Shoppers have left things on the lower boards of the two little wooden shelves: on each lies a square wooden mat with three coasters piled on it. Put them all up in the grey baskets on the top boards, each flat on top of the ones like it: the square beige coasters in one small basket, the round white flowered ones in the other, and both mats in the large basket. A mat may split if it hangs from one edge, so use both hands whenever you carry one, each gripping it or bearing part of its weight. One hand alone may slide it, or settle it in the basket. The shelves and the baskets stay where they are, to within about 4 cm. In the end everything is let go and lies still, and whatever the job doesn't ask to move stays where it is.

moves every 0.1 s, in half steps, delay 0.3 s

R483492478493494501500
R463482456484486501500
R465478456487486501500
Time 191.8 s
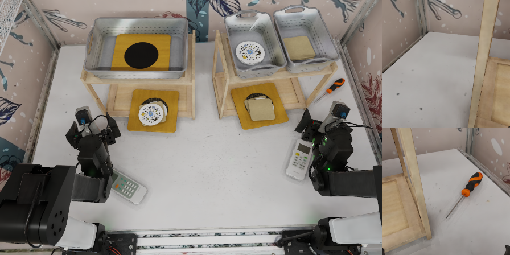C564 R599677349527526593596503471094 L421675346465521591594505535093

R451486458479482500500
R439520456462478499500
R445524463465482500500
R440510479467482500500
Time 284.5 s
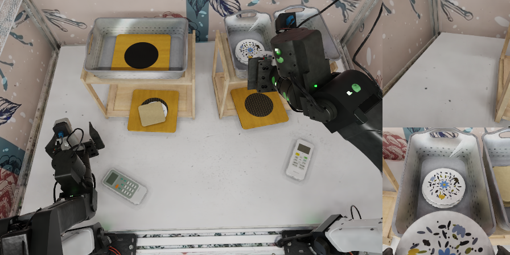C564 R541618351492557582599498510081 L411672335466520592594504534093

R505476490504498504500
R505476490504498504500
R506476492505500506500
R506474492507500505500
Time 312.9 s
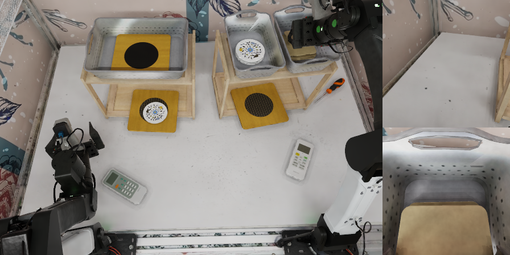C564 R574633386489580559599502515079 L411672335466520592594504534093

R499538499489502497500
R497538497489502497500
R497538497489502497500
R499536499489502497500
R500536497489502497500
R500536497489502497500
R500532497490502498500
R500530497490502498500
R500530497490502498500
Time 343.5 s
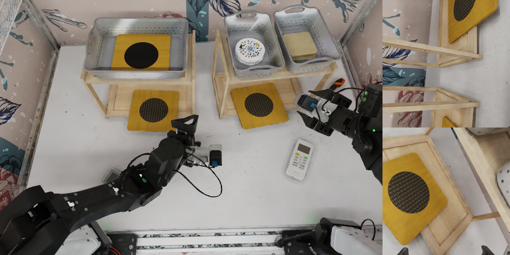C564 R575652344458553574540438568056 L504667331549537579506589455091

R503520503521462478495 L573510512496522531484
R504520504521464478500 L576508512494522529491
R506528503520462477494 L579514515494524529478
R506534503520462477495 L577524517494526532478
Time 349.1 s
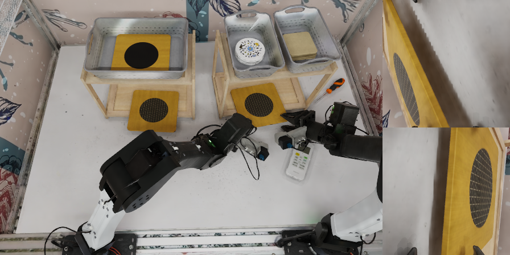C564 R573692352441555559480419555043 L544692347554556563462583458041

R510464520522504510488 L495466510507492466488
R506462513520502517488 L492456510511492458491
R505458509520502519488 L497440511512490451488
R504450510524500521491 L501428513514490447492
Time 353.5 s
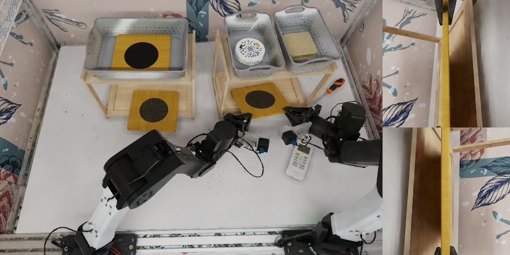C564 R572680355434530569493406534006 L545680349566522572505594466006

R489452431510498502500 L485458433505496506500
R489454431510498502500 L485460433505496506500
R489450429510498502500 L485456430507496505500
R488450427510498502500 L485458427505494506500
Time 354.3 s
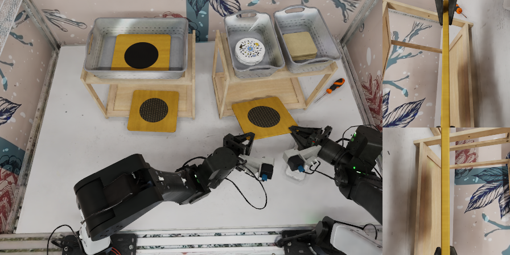C564 R569669332435529570494406533006 L542669327567520571505595468006

R461458439506500503500 L455462444504498507500
R439448447506502503500 L434454454505500509500
R415436463508508503500 L407440471508504509500
R408428478510510505500 L397432488511506509500
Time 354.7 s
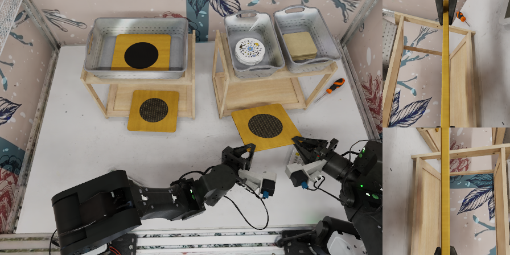C564 R567663321435527571493405530006 L540663316568518572506595470006

R405418494514514504500 L398426498512508508500
R408408497518516502500 L401418503517510507500
R408402500522518504500 L399414505519510507500
R408400500524518503500 L399412505519510507500
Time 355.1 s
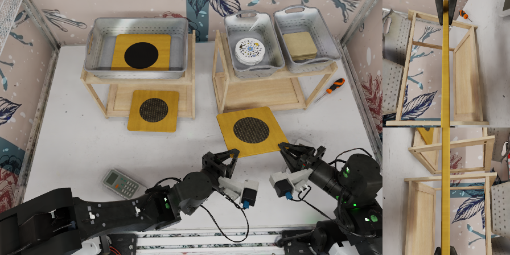C564 R553655315436526572494405529006 L526655310569518570504596471006

R408402500525516504500 L399412505521510508500
R407402498525516504500 L401414503519510507500
R405404497525516504500 L401416501519510507500
R407402495525514504500 L401412501519512507500
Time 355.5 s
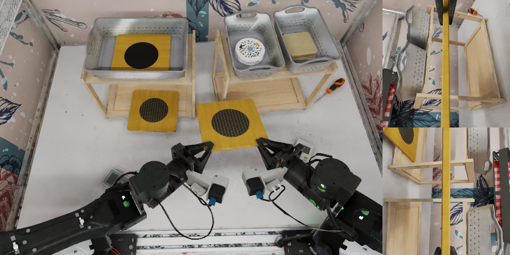C564 R536644313441523577496403526006 L509644311574515566502597475006

R407396495524514505500 L402408499519512507500
R405400497522512504500 L404402498520514504500
R415414507520510504500 L415412504517512504500
R424426517518506502500 L423426510515512502500
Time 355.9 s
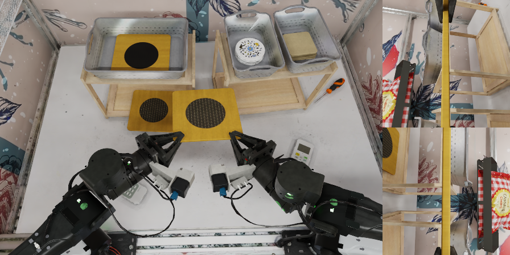C564 R518633313446518582497402520006 L491633313576512564501598481006

R440438520515504502500 L438436512513510502500
R442444528514502501500 L442442520511510501500
R440444535513502499500 L442442525511508501500
R444448537513500499500 L446446527511506501500
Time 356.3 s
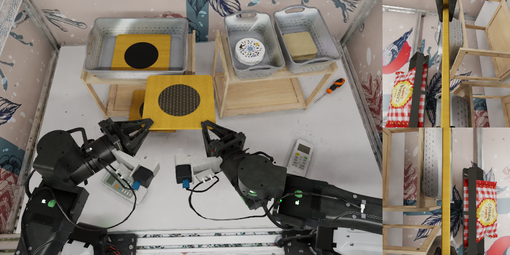C564 R503624316450515585499401516006 L475624316578510562500599484006

R443450541510498499500 L446446530511504501500
R441450542510498499500 L444446534511504501500
R443450541510498499500 L446446533511504501500
R443454544508496500500 L447446537510504502500
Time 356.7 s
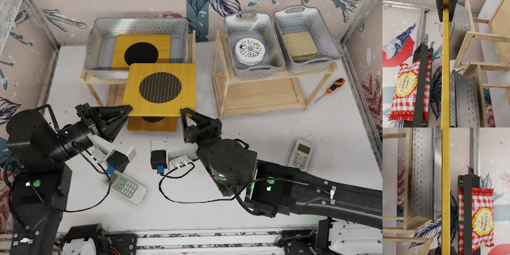C564 R492620322451514586499401515006 L465621323579510560500599484006

R444456548507496502500 L448450541507502502500
R450456546507496502500 L451452539
R460462555503496500500 L462458550501500501500
R470468565500496500500 L474464561497500503500
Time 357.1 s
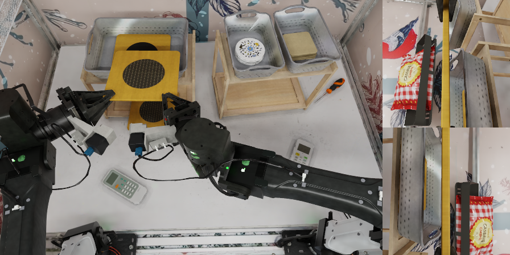C564 R482617330452514587498401515006 L455618331580509560501599484006

R477472564497496500500 L481466560496500501500
R487480569494494500500 L491474565493500501500
R496484573493494501500 L501480569490500501500
R502484568493496501500 L504478564491500502500
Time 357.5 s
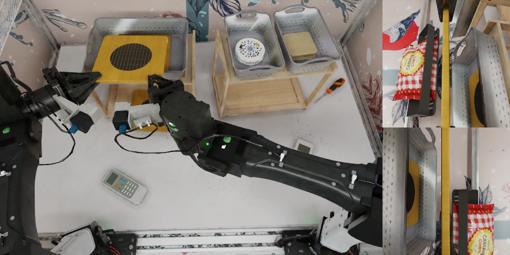C564 R475615340452516586499402517006 L447615341580510559501598483006

R504488564490496501500 L504482561489498502500
R500490554490494501500 L505486550486498502500
R500490548490494501500 L505486544487498504500
R501492540490496501500 L504488537489498502500
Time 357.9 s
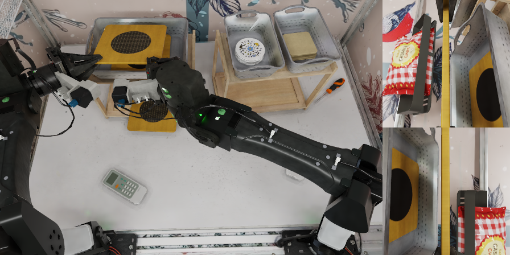C564 R474615352452522585498403524006 L447616354580514558501597476006

R500490524496496501500 L503486521491498502500
R501492516496496501500 L505488512491498502500
R501494513494496503500 L504488507491498502500
R499494511493496501500 L504488507491498502500
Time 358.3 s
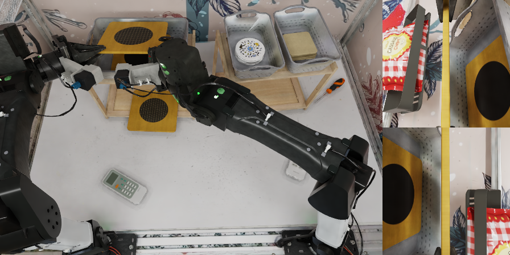C564 R474617360452529583499405533006 L447618362580519556500595467006

R499496511493496501500 L502490509490498504500
R499496511493496501500 L504492507490500504500
R499496511493496501500 L504492507490500504500
R498496510494496503500 L504492504491498502500
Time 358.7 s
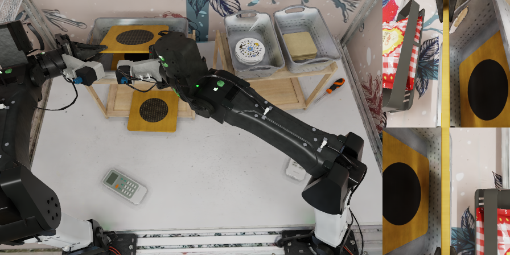C564 R474619362452535581499408539006 L447620364580523555500592461006

R498492504 L503486500
R499484501 L503480497
R499478501507496502500 L503474497
R498476504507496502500 L503472500
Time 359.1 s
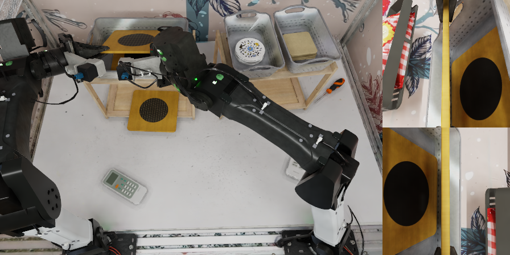C564 R474622364452540578499411545006 L447623365580527553500589455006

R498476504508496500500 L503470500506500503500
R498476504508496500500 L503470500506500503500
R498474504508496500500 L503470500506500503500
R498476504508496500500 L503470500507500502500
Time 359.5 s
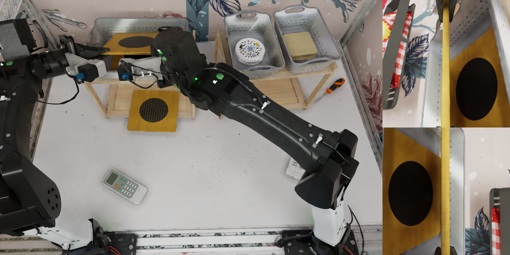C564 R475623363452542577499412547006 L447624365580528553500588453006

R498476504508496500500 L503470500507500502500
R498476504510496502500 L503470500507500502500
R498476504510496502500 L503470500507500502500
R498476504510496502500 L503472500507500502500
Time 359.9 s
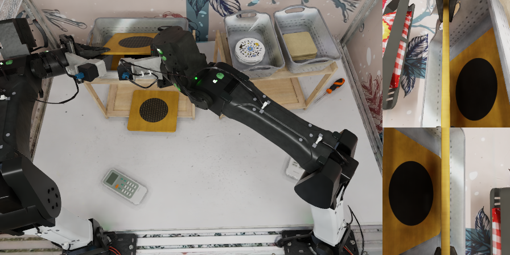C564 R475623363452542577499412547006 L447624365580528552500588453006

R498476504510496502500 L503470500507500502500
R498476504510496502500 L503472500507500502500
R498476504510496502500 L503470500507500502500
R498476504510498502500 L503472500507500502500
R497478503508498500500 L503472500507500502500
R499478501507498502500 L501472499507500502500
R499478501507498502500 L501472499506500503500
R499480501507498502500 L501472499506500503500
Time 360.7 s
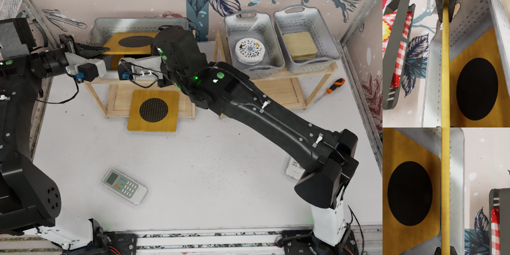C564 R475622364451542577498412547006 L447623365580528553500588453006

R499480501507498502500 L501474499506500503500
R499482501506498500500 L503476497
R499482499 L503478497
R499482499 L503478497
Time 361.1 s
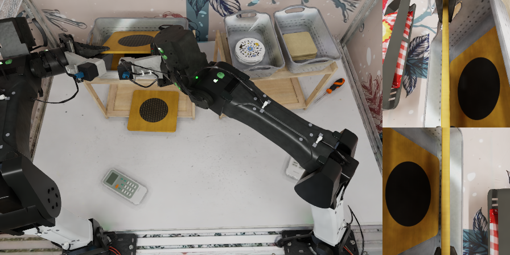C564 R474622364451541577498411546006 L447623365580528553500589454006

R500482500 L503478497
R500496503 L503490500
R501508504506500503500 L503506503
R503516506 L504514504
R507516505 L507516505503500500500
R510512502 L508512503
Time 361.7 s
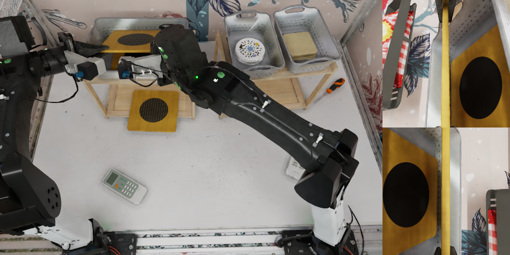C564 R474622364450540577499411545006 L447622365580529554499589454006

R511508501 L510508502
R513500499504502499514 L511502501
R513498496501502499510 L511500498
R513494494500502500505 L511498498
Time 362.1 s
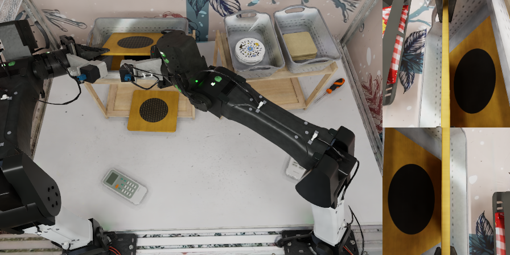C564 R473626366449538577500411545006 L446626367578529555498589455006

R513484494 L510498496
R513484494 L510498496
R513484494498504504500 L510498496
R513484494498504504500 L512498495
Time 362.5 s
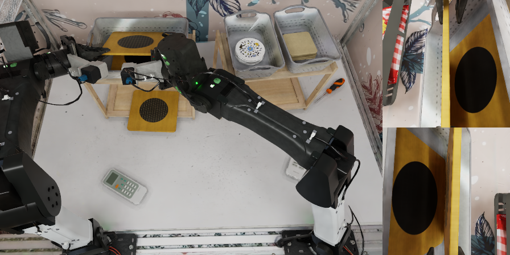C564 R473628366449538577497410543016 L446627367578529555498590456006

R522476480498504504506 L510498496
R530468465498504504506 L509498495
R543452443498504504508 L509498495
R552438429498506507505 L504498496
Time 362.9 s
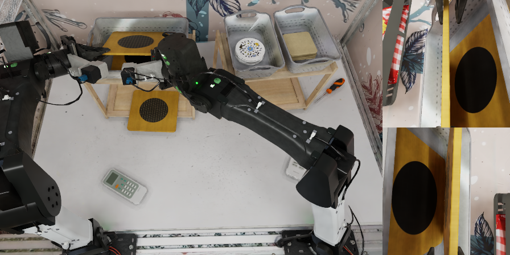C564 R474628367449538577497410543017 L446627367578529555498590456006

R544440439500506508500 L503498494
R529444428501506510508 L503498494
R518458422500508508508 L503496494
R514474414498510507512 L503498494
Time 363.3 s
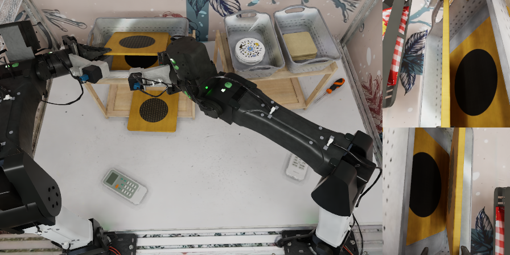C564 R479626360449540576495410544025 L447627367579529555498590456006

R513474419498510507508 L503498494
R520470436500512508500 L503498494
R524470464499514511500 L503498494500500500514
R526474484498516510500 L503498494500500500510
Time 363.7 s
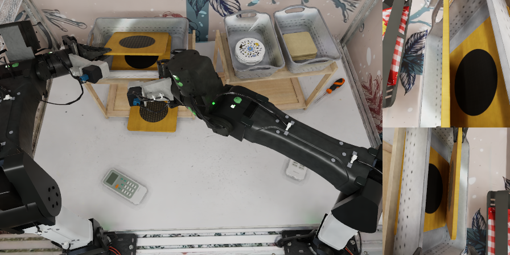C564 R479622348447539575493410543037 L447627367579529555498590456006

R523478496498514510500 L503496494500500500506
R520480495500512508500 L503500494
R519478494500512508500 L503500494
R519478494500512508500 L503500494
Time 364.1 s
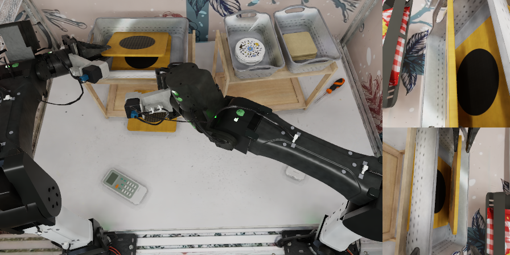C564 R479621343447539575494410543039 L447626367579528555498590457016

R519478494500510508500 L505504493488496511500
R516478494498510510500 L505506493479492522500
R516478494498510510500 L503510494473488533505
R517478492498510510500 L499516496468486539505
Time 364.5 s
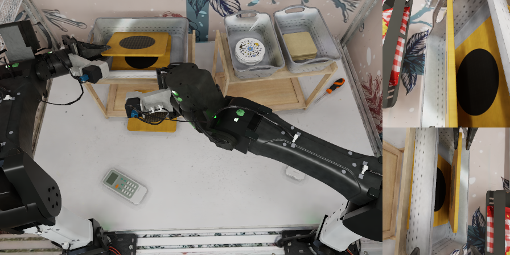C564 R480621343448539576494410542039 L447626367579529555498590456016

R517478492500510508500 L495532494465484542506
R516478494500510508500 L490540492461482543500
R516478494500510508500 L491540490459482545505
R516478494500510508500 L488536489461482546500
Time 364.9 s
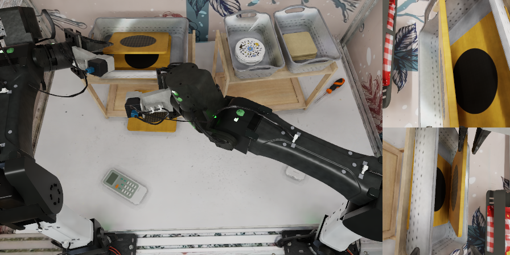C564 R480621343448539576495410543039 L449624367572544554488585448021

R517478492500510508500 L485532484467486541500
R516478494500510508500 L484534477468486537500
R515480492500508508500 L482528471477490526500
R513482494498506507500 L483518472485494516500
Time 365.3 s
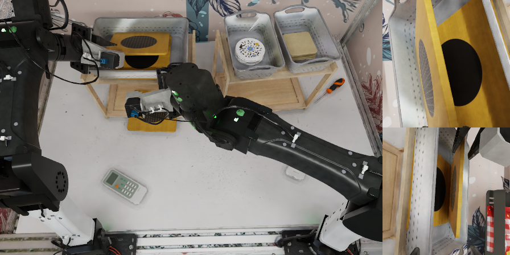C564 R480621343448539576495410543039 L449626367559562551478573436026

R513482494498506507500 L484508477492496510500
R513482494498506507500 L488498478497498508500
R512480492498506507500 L491490478498498507500
R513480494498506507500 L493486474
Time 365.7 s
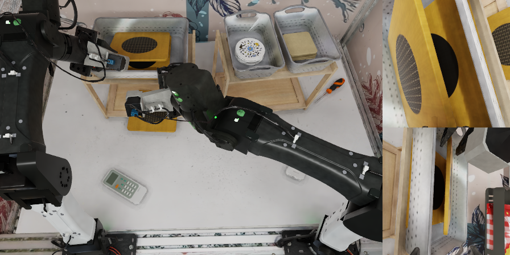C564 R480621343449539577496410543039 L448630364548575544472561426026

R513480494501506507500 L494482478
R510478493501506507500 L494480481504500504500
R510476493501506507500 L495482486504500504500
R510478493501506507500 L496484487504502504500
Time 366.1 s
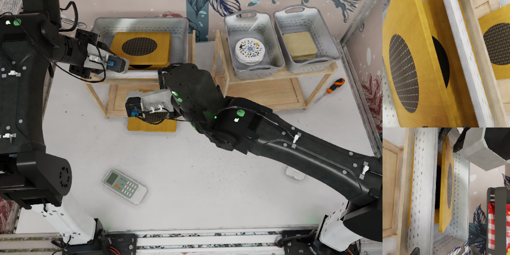C564 R480621343449539577496410543039 L448631363547577542472559424026

R510478493501506507500 L495484488506502503500
R510478493501504507500 L495484488507500505500
R510478493501504507500 L496484490506500503500
R510478493500504508500 L496484490506500503500
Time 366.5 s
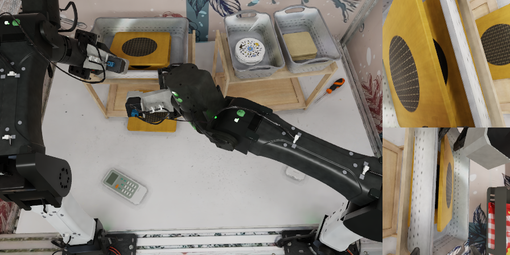C564 R480621343450539577496410543039 L448631362547578542471559424026

R510478493501504507500 L495486491504500504500
R510478493501504507500 L495486491
R510478493501504507500 L495486491504500504500
R510478493501504507500 L495486491504500504500
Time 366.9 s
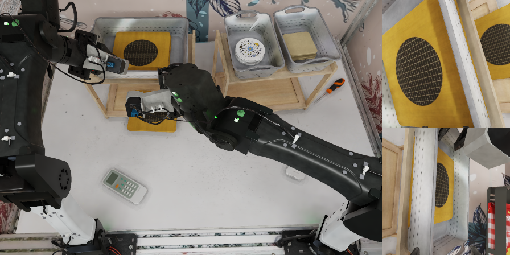C564 R480621343450539577496410543039 L448630362547577542471559424026

R510478493501504507500 L495486491504500504500
R509480495501504507500 L495486491504500504500
R506490497500504506500 L495486491504500504500
L495486491
R500506500 L496488493
R499506501 L496492496
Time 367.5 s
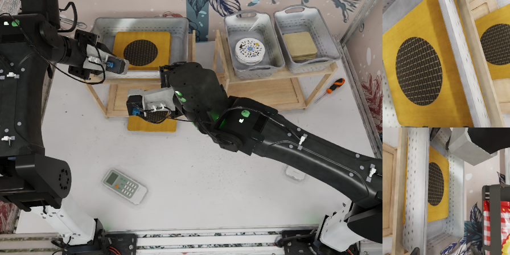C564 R482618342449537578499409542039 L448630361547577543471559425026

R499504501 L499496499
R499504501
R499504501
R499504501
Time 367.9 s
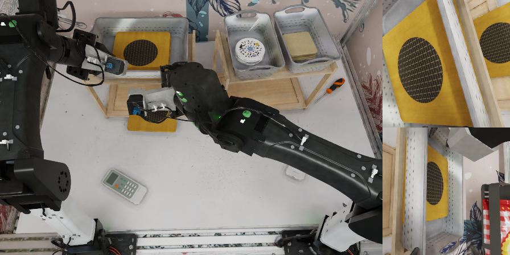C564 R482618342449537578499410543039 L448629361546577543470559425026

R499504501
R499504501
R499504501
R501532499497496494500 L499480493504500496500
R503562494498490489500 L498462486509500492500
R506584492498484486500 L499448472516502485508
R506580492501478486500 L501440459522502480508
R502566493503476489500 L506454438528506472508
R502554496506476492500 L508468428534508466500
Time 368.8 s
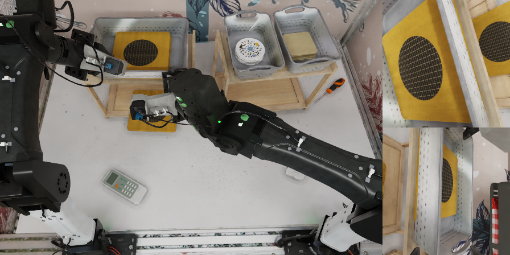C564 R483625341451542576495411545039 L447627359546577545471561426028

R497524500506480497500 L509482457527508473500
R494524500506480497500 L507502475528508475500
R494526500506480497500 L504530483527508476500
R497532497504482496500 L498550480517504477500
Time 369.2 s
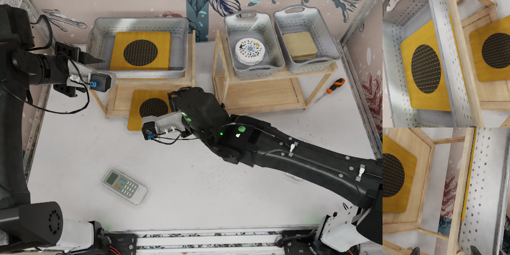C564 R485641339449549571482413547039 L445621346552566554479571433037

R499540499502482493500 L496548493515502484500
R497536497503482494500 L497548508513502488500
R499542499502480493500 L495570512505502490500
R499550499502482493500 L491584514500500492500
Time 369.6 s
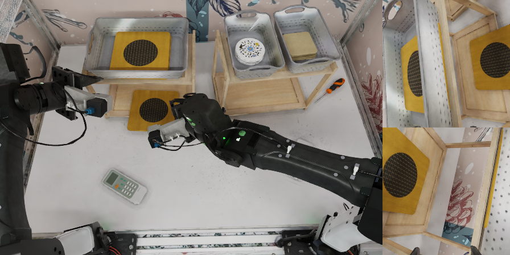C564 R486648338446551567476414545039 L445627340557557559485578439037

R497552500502482493500 L489584512499498493500
R494554500502482493500 L490584509500498494500
R494558503502482493500 L490580509502498496500
R493562504500484492500 L488582508502498496500
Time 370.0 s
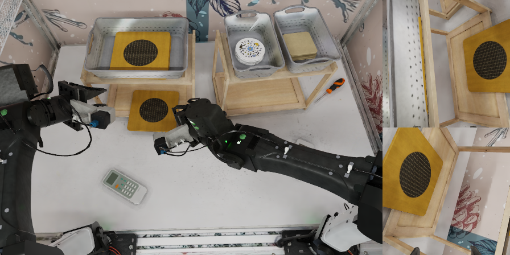C564 R488655337445553564470415544039 L444639339558556559488578439037

R494570505500486492500 L488584508502496496500
R491574505499488493500 L488588511
R494574505499488493500 L489592512500498497500
R493564507499490496500 L489586515499496496500
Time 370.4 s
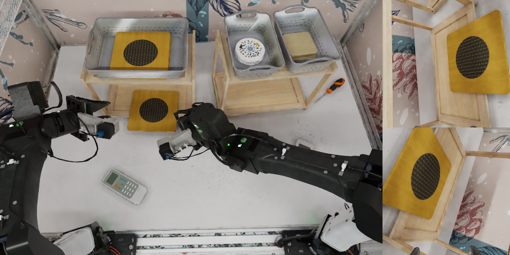C564 R489661337443554562466416541039 L442652338557557559490576436037

R492558510499492496500 L491582517
R491552508500492497500 L492570515
R491550508500494497500 L492562515
R495546507499494496500 L494550514
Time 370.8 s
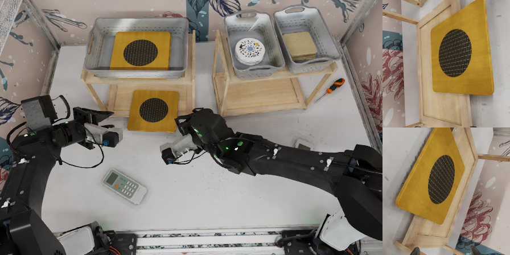C564 R489669337443555560463417541039 L442665338557557559491576435037

R495544507497494497500 L495546510
R497542506497494497500 L497542508
R497544506499494496500 L498540504
R497546503497494494500 L498540504496498496500
